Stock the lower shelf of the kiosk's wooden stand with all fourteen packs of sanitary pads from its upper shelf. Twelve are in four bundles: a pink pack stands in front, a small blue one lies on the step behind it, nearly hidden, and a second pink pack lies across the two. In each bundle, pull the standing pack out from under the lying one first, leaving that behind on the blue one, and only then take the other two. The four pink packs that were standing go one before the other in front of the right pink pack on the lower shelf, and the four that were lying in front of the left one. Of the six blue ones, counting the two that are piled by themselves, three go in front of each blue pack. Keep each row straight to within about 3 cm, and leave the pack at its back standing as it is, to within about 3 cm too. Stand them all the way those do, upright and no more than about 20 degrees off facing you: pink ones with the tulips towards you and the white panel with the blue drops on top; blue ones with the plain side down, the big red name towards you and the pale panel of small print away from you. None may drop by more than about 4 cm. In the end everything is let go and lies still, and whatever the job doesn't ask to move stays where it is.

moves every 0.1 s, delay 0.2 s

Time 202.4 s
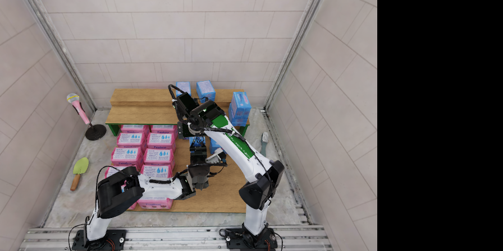C551 R508647361501587549400504494092 L510661361491500600499400500072

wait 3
R499503502
R500506504
R500515509
R500521512
R500523512
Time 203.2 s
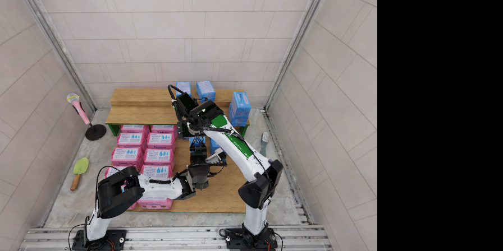C551 R508648362500587549400504494092 L510661361491500600499400500072

R498518512
R497514511
R498512509
R498512508
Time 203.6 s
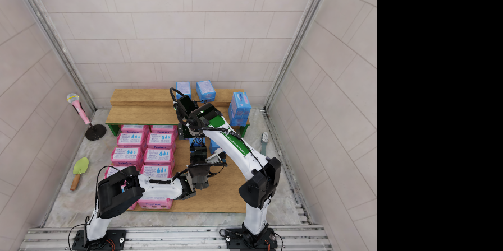C551 R509654365501588548400505494092 L510661361491500600499400500072

R499513507
R499511505
R500512505
R500512505
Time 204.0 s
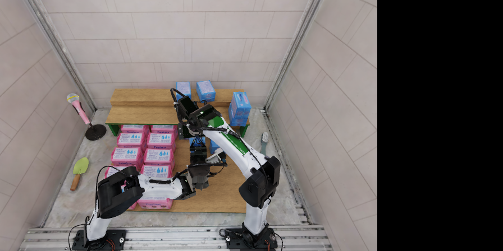C551 R508656367500587549400504494092 L510661361491500600499400500072

R500511504
R500509503
R499507502
R500507501
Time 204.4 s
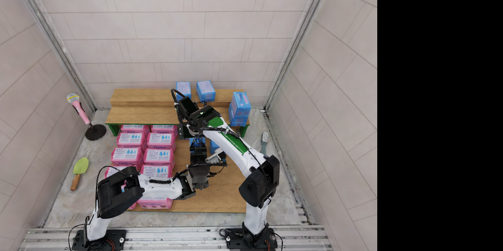C551 R508658368500587549400504494092 L510661361491500600499400500072

R500507501
R500507501
R500506500
R500504500
